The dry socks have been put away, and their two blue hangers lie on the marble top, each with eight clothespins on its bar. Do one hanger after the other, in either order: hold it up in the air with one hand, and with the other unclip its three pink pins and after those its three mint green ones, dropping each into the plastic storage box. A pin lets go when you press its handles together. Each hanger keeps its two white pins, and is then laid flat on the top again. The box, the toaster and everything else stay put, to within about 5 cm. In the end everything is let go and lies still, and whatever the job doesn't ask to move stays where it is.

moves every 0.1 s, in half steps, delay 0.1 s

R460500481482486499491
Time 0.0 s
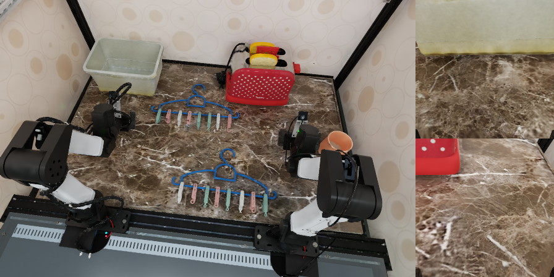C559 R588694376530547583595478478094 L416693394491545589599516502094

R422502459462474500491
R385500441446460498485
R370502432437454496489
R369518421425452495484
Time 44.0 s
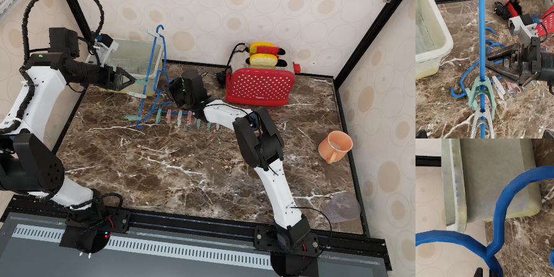C559 R458678414428533561530594485006 L434646392557564551580470449084

hold
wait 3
L515518513
L527536525
L537550534
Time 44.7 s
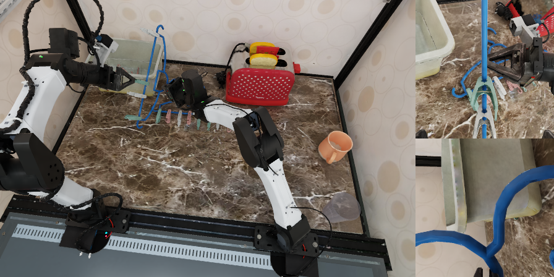C559 R458678414428533561530594485006 L434647393557564552581470449084

L543554537
L535538534
L527522530
L516508521506498499500
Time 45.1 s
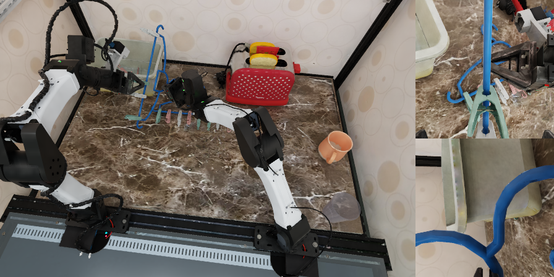C559 R458678414428533561530594485006 L439656396557566550580468450084

L513502514
L510502508503500501470
L509500505502500499470
L510502502500502500484
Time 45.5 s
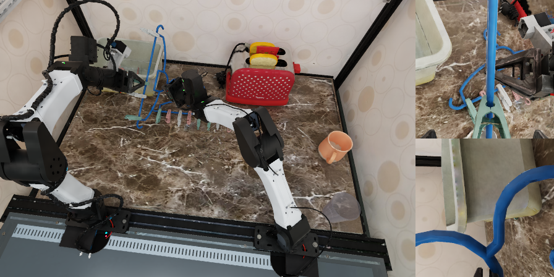C559 R458678414428533561530594485006 L440657399556564552581470450063

L510502502
L507502501
L505502502
L501498502500500500460
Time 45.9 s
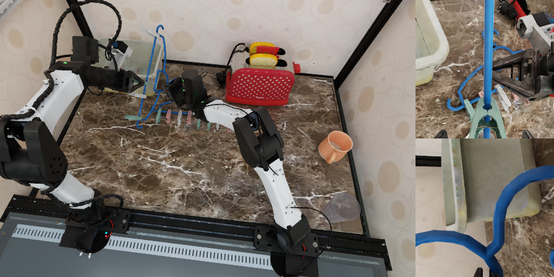C559 R458678414428533561530594485006 L441657399557564551581469450054

L501496502502500499460
L501496502502500499464
L499496503503500501481
L498496501501500502486
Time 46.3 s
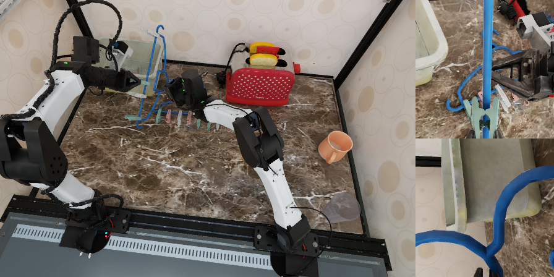C559 R458679414428533561530594484006 L441657399557564551581469449015

L500496500500500500486
L500496500500500500486
L479470483
L457442465
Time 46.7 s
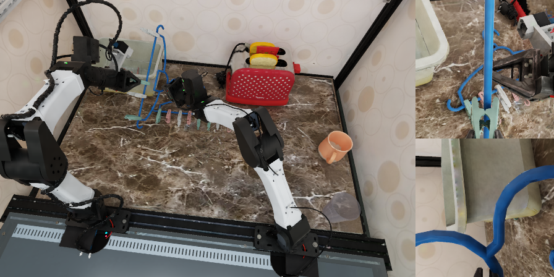C559 R458679414428533561530594484006 L441657399557564551581469450015

L424428464503500503490
L398420465506500504490
L398444513511500510490
L412476558511500515490
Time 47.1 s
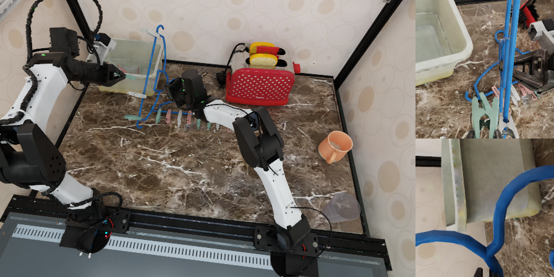C559 R458679414428533561530594484006 L428648398552565556584473453015

L451500586507502515490
L475514590501502513490
L489514602505498515490
L494506617510494517490
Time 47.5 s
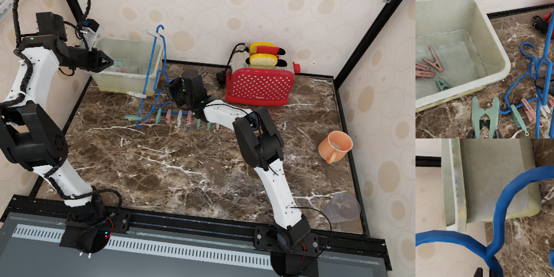C559 R458679414428533561530594484006 L419647411548565559586479453015

L498532635514492520490
L493562648514488522490
L486576634512486521490
L484568619513486518490
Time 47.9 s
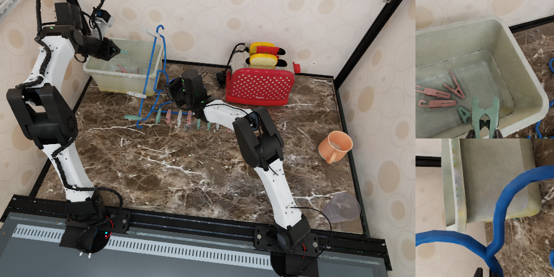C559 R458679414428533561530594484006 L419654433539566563589491454015

L486530575512490512490
L489496543512494508490
L491476519511496504490
L495474513510498502490
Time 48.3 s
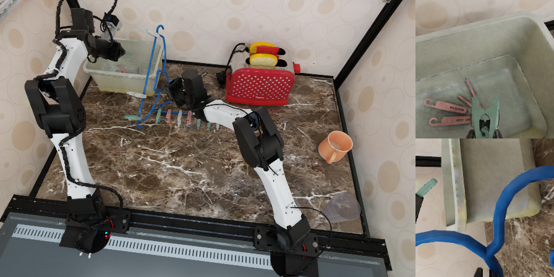C559 R458679414428533561530594484006 L418663444533568566591497458015

L496484511507498501490
L499490507
L498490505
L499492503
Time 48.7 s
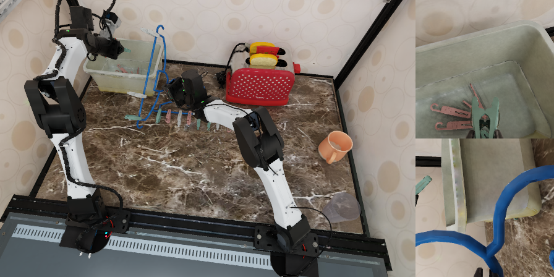C559 R458679414428533561530594484006 L417661445532566568591499458015

L501494502
L500494500
L500496500
hold
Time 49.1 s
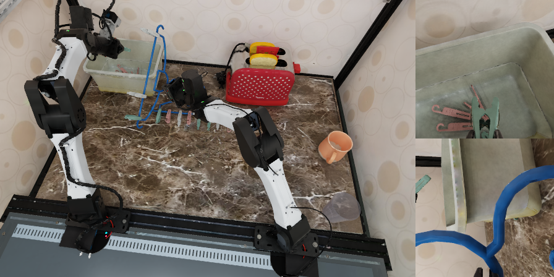C559 R458679414428533561530594484006 L417661445532566568591499459015

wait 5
L500496500500500500540
L500492500500500500540
L497490470498502496540
L495492441495504494532
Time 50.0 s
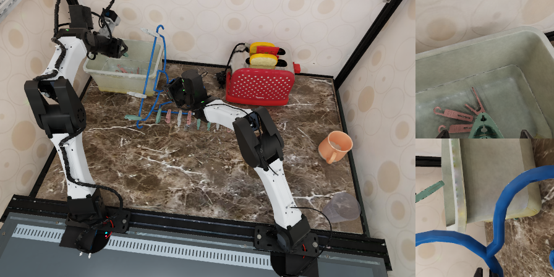C559 R458679414428533561530594484006 L417660446531565569591500459055

L491490399491506489526
L489472375492510486511
L481468357494510483500
L482478345492512482500
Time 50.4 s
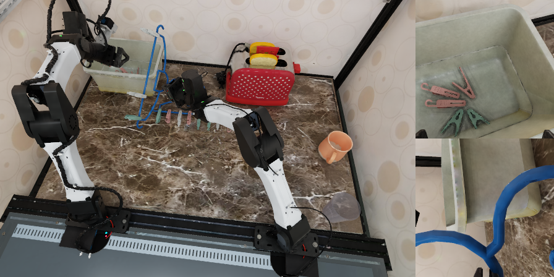C559 R458679414428533561530594484006 L417660434535567565590494458083

L487506328487516477500
L492522319485520476500
L497536310482520475500
L503538305481522473500
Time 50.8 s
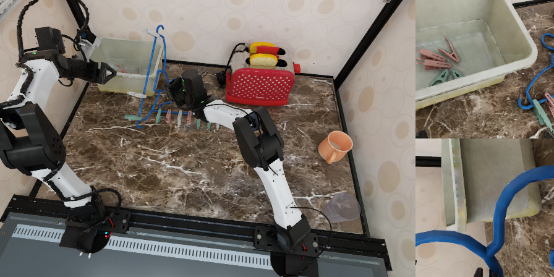C559 R458679414428533561530594484006 L411657407543566562588484456083

L542544314485520476500
L578550324486520478500
L604550358490516483500
L610542395492512486500
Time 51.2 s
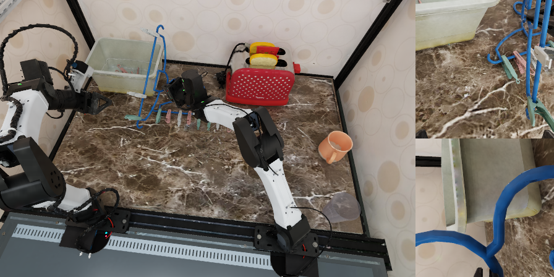C559 R458679414428533561530594484006 L415662380551565556584475452083

L576530441495508489500
L535522475494500492500
L504518494493496494500
L499520494492496497500
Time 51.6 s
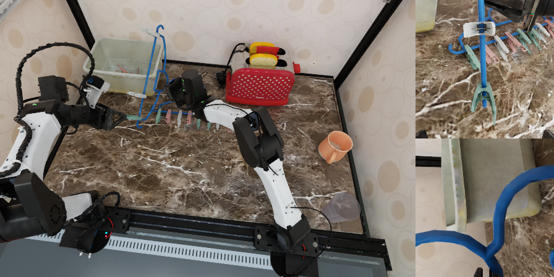C559 R458679414428533561530594484006 L427664370557563553580473447083

L501524488492498497500
L501524488490498498500
L501520488492500497500
L501512493
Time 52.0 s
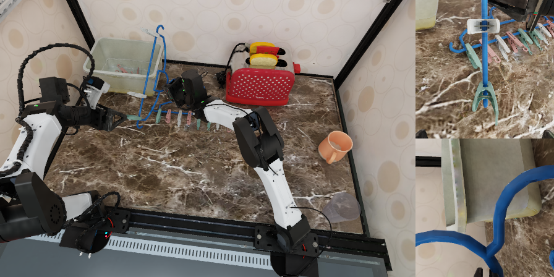C559 R458679414428533561530594485006 L427665370556563553581471448083

L501508493
L499506494
L500504496
L501502497
